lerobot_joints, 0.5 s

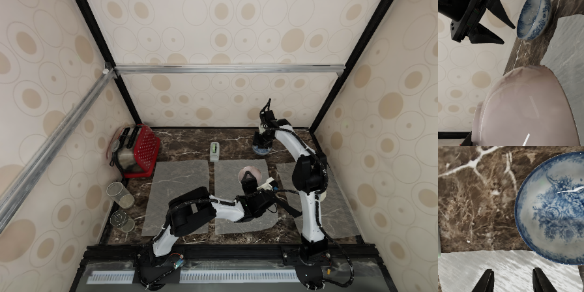R joints 14 131 122 -59 -9 25, 509 -147 109, 31 25 -92, -13 -95 -30, 32. L joints -70 119 68 17 -65 39, 304 -87 119, 97 -2 -23, -22 -33 -92, 58. Camera -124 64 881, 63 -1 -77, -1 -100 0
{"right_j1.pos": 14.3, "right_j2.pos": 130.8, "right_j3.pos": 121.6, "right_j4.pos": -59.0, "right_j5.pos": -9.1, "right_j6.pos": 25.4, "right_grip.pos": 34, "left_j1.pos": -70.0, "left_j2.pos": 119.3, "left_j3.pos": 68.1, "left_j4.pos": 16.8, "left_j5.pos": -65.3, "left_j6.pos": 38.9, "left_grip.pos": 61}

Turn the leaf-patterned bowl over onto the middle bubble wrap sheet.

{"right_j1.pos": 19.6, "right_j2.pos": 125.7, "right_j3.pos": 111.1, "right_j4.pos": -42.1, "right_j5.pos": 10.1, "right_j6.pos": 9.9, "right_grip.pos": 33, "left_j1.pos": -72.5, "left_j2.pos": 122.4, "left_j3.pos": 61.8, "left_j4.pos": 19.5, "left_j5.pos": -67.9, "left_j6.pos": 53.3, "left_grip.pos": 19}
